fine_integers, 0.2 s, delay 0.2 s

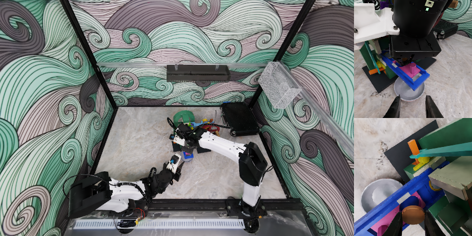R 314 -8 106, 39 6 -92, 87 -35 35, 29. L 204 38 124, 79 -56 -26, -57 -82 0, 33. Camera -126 57 887, 64 0 -76, 0 -100 0
31434,-799,10644,23863,16703,5354,2934,20380,3812,12405,21302,-6685,16383,3258

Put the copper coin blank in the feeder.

31524,-592,10643,23871,16702,5536,0,20406,3804,12413,21313,-6700,16391,3342
